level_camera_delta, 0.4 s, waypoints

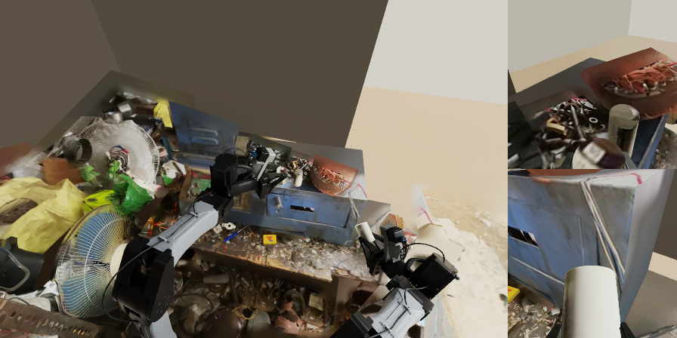R 305 700 370, -34 20 92, 94 2 34, 36. L 61 582 527, 91 10 40, 40 0 -92, 29. Camera 902, -2 73 68, 100 3 0

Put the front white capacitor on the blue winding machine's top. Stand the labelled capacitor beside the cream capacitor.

R500500500500500500464 L507494499501501498471
